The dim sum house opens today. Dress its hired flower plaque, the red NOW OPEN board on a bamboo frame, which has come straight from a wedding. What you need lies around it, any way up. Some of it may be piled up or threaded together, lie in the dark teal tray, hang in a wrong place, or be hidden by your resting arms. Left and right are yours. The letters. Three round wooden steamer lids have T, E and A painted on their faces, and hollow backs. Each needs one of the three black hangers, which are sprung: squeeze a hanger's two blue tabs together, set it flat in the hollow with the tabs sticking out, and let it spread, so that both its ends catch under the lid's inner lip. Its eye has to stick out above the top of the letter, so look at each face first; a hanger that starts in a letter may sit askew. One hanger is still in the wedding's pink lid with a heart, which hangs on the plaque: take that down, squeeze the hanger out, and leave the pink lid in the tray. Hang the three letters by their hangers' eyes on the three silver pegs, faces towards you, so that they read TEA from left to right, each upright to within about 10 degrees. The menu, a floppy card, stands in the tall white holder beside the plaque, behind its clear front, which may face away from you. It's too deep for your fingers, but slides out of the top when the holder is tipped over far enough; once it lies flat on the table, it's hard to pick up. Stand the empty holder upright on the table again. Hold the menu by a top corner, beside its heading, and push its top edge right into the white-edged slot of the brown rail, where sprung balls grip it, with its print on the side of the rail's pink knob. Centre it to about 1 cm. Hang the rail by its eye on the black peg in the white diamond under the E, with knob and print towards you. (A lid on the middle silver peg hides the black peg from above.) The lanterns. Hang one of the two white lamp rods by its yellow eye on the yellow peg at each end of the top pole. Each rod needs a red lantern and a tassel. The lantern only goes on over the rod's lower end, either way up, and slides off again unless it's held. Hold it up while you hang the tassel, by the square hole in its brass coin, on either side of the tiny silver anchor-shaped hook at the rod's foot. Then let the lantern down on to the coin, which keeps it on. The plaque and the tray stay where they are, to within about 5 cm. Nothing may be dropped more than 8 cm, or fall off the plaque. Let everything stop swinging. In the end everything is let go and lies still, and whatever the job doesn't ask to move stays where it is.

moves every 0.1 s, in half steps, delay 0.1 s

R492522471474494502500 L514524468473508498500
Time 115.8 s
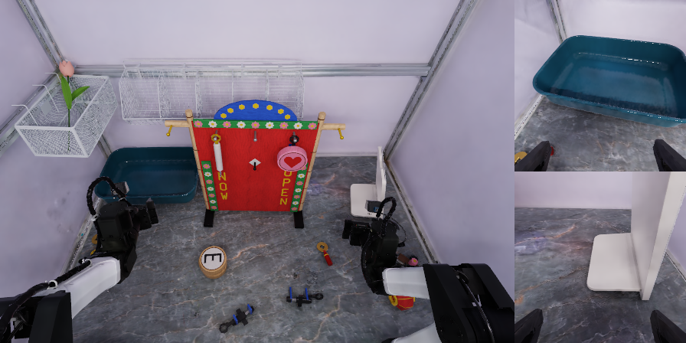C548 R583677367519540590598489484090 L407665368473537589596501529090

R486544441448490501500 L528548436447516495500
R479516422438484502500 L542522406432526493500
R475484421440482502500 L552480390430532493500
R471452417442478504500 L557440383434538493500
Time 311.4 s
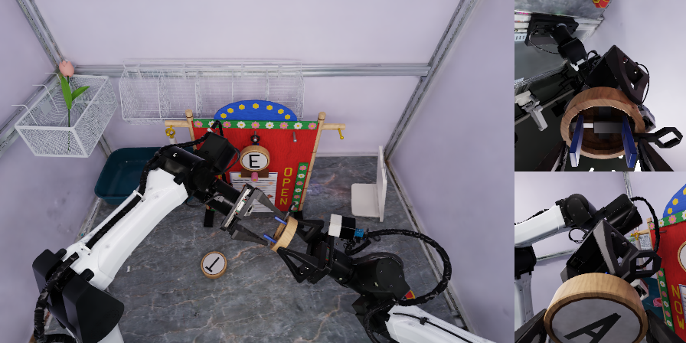C548 R514618318412469537530523592077 L507619320584539463553447566062

L422560533500484542500
R510508529496522499490 L417602540502474558508
R520516560491546495490 L415628544501468568508
R531522583494572485490 L411644542496460573509
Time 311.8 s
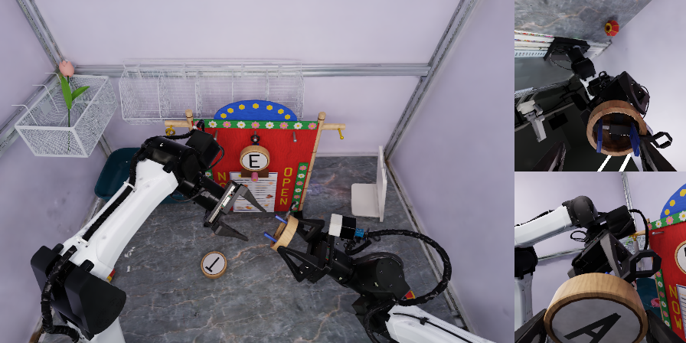C548 R515618320414469540534523591077 L498627325579554471556457570067

R537526594498590474490 L407634541498452575505
R539522594505596461490 L407618541502446572507
R541520591508598453490 L405610541505442570505
R540520585506594443490 L405610543507438568508
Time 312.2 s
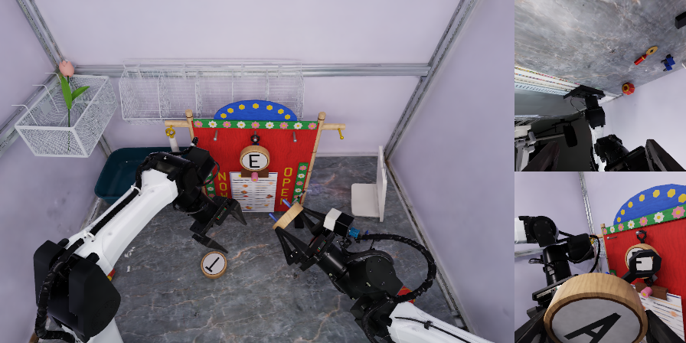C548 R517619331435476572571515569077 L484653331555582483551483584078

R539524579503590435490 L403614545509434567505
R536526574500584427490 L409610543510434561507
R535524568498580424490 L415604540512434557505
R533522564495576420490 L435592529512444543505
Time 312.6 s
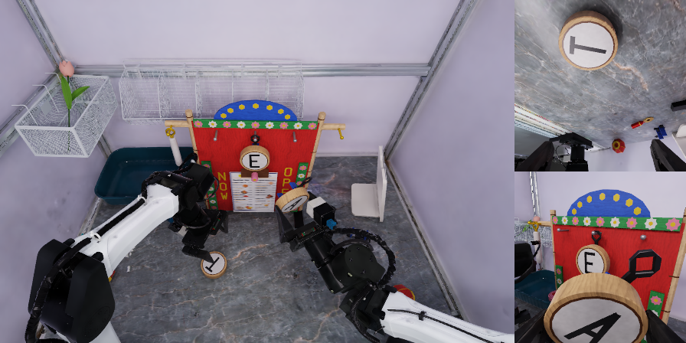C548 R518619342464488592593488535077 L472673335529595494530497595088

R530522560491572418490 L454580520508454531500
R522518558489564419490 L477564507504468518500
R513514555489558419490 L490552497499478510500
R502508562491540433490 L494538489495486507500
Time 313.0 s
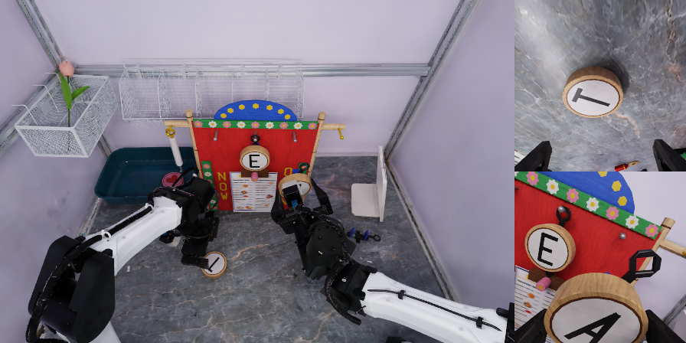C548 R519619352493498600589454505077 L467683337519598500514497599089

R496506571493526446490 L494526485493492507500
R499508567495514466490 L492518485495494507500
R506508560497510480490 L490514485495494505500
R503510534497504490490 L490514485495496505500
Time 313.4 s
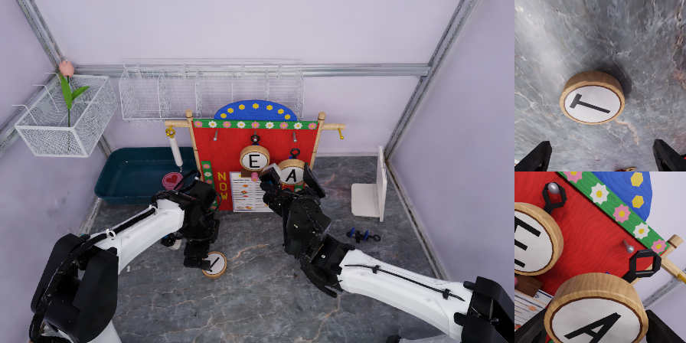C548 R518620363505500600577437496077 L468685336519598500512498599089

R494506517 L490512485495496505500
R491504507 L490512485495496505500
R493506507 L490512485495496505500
R493508505 L490510487495496505500
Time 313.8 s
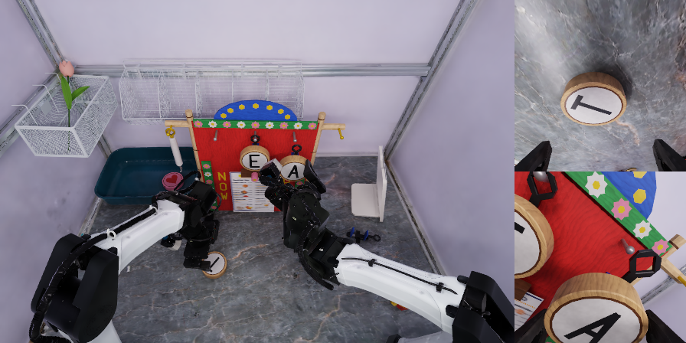C548 R519619364506500600577436495077 L468686335518598498512499599089

R493508505 L493506493
R493508505 L496502497
R495506505 L496502497
R497504504 L497502496
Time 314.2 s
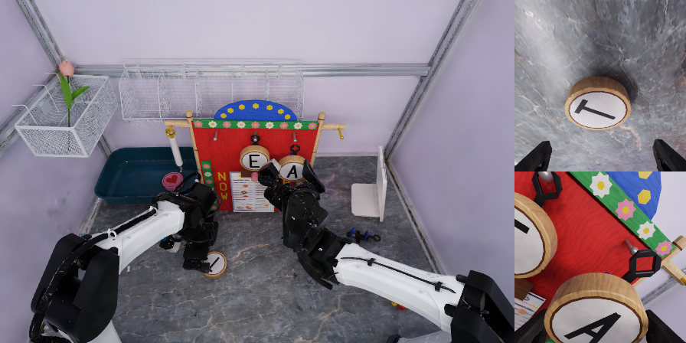C548 R518620365506501600576435497077 L467686335517599498510500599089

L497502496
hold
hold
hold
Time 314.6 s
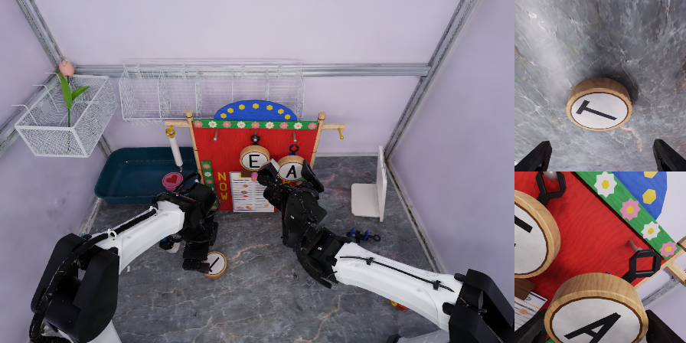C548 R518621365505502600576435497077 L467686335517599498510501599089

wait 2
R501500506500496500490 L509516507504500499500
R499500510500492500490 L516532516508502497500
R500500516500494500490 L518546516508502497500
R502500518 L521548517508500497500
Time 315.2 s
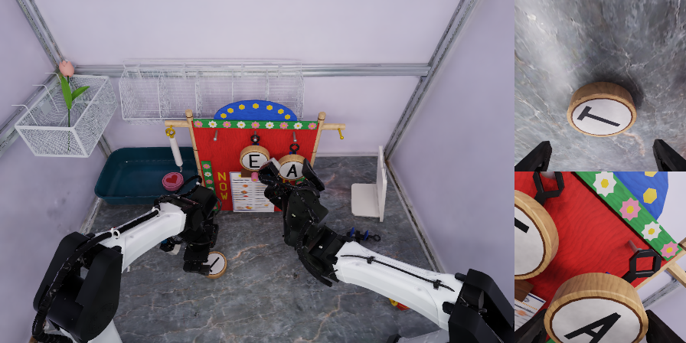C548 R518621367504502600576435498077 L467691334516599497511502599089

R500500516 L519542518508500497500
R502500516 L519538518508500497500
R499500510 L516534514506500497500
R499500504 L513532508
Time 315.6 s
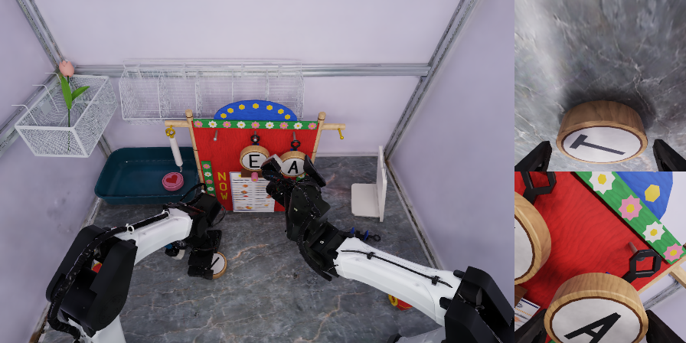C548 R519620369503502600576435499077 L469698334516599496511502599090

L509520505504500497500
L507508505
L507502507
L507502507
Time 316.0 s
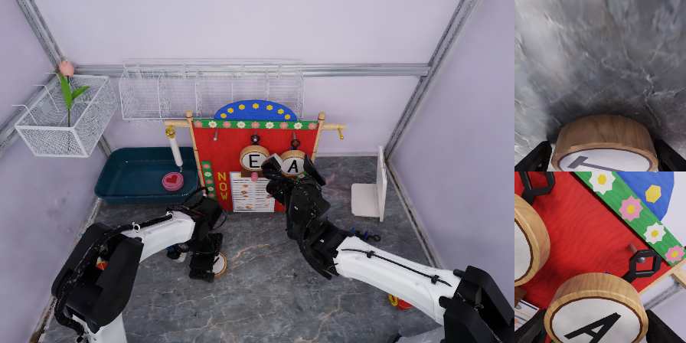C548 R519620369502502600576435499077 L469700334515599496511503599090

L507502507
L507502507
L507502507
L507502507
L507502507
L507502507
L505502505502500498475
L504502503502500500475
L502500502500500500486
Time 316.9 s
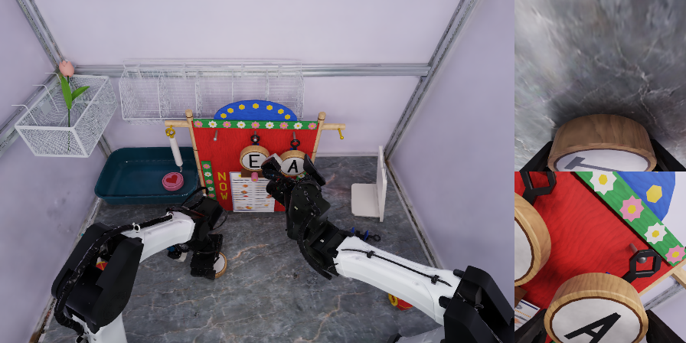C548 R519621369502502600576435499077 L469700334516599497511501599078

L502500500500500500487
L502500500500500500487
hold
L497484494496500503490
L494472489494500503490
L494462483492500503490
L492460487492500503490
L496454497
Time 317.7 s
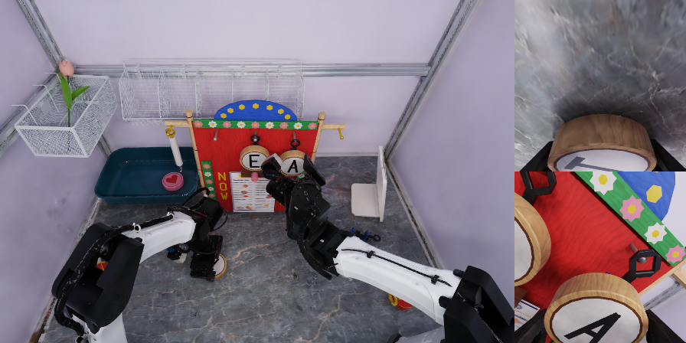C548 R519621369502502600576435499077 L469700332514599493511505599078

L499450506502500498490
L501448510
L501448510506500497490
L502446512508500497490
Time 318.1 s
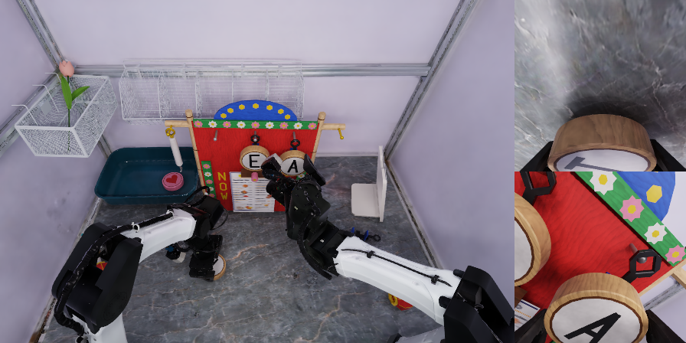C548 R519621369502502600576435499077 L469698332514599492511507599078

L502448512509500495490
L504452514509500495490
L504456518511500494490
L504460516509500495490
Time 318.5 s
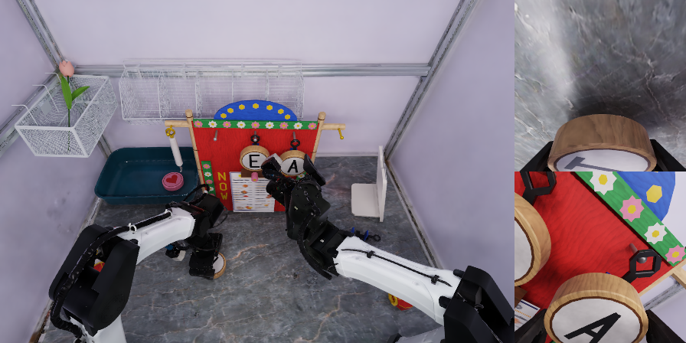C548 R519621369502502600576435499077 L469696332514599493511505599078

L504462516509500495490
L504462516509500495490
L504462516509500495490
L504462516509500495490
L504462516509500495490
L504464514508500497490
L501476508
